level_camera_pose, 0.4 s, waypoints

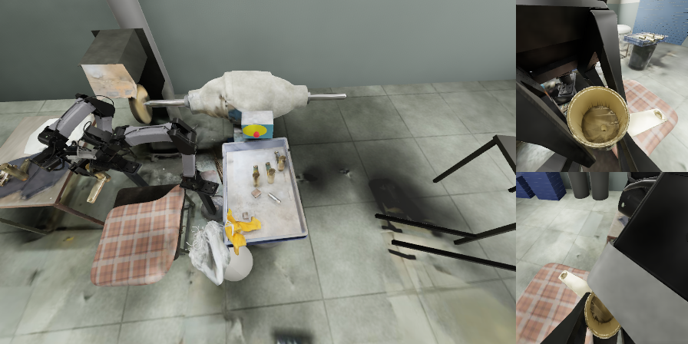R -725 749 481, -76 59 -27, -33 1 94, 38. L -726 785 483, 84 35 -41, -44 0 -90, 39. Camera 1027, 0 85 53, 100 0 0
R319687370424559473467501594038 L319696371584535459456500410039

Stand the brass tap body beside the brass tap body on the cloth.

R317687371424560475469500595000 L318696371584535458455500410000
